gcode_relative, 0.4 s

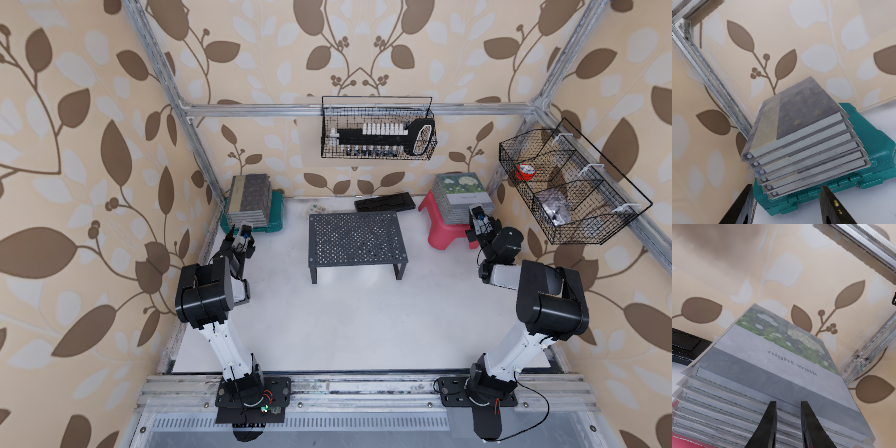R 490 -382 199, 100 7 1, 5 -86 51, 17. L 459 404 153, 100 8 2, 8 -86 -50, 44. Camera -120 71 887, 63 1 -77, 0 -100 -1

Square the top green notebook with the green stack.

T1 G91 G1 X-41.7 Y-1.1 Z6.7 A0.4 B0.2 C0.1 S32.4
T2 G91 G1 X0.0 Y0.0 Z0.0 A0.0 B0.0 C0.0 S44.7
